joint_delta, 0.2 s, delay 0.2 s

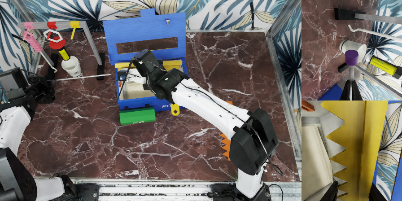R joints 44 113 95 -30 23 -59, 425 19 183, 71 16 -69, 70 0 71, 49. L joints 20 85 51 -10 20 -81, 396 388 146, 75 -9 -65, 66 7 75, 5. Camera 3 1 867, 40 2 -92, 0 -100 -2

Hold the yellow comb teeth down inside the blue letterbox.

R495507471548494498457 L493499498499495497495
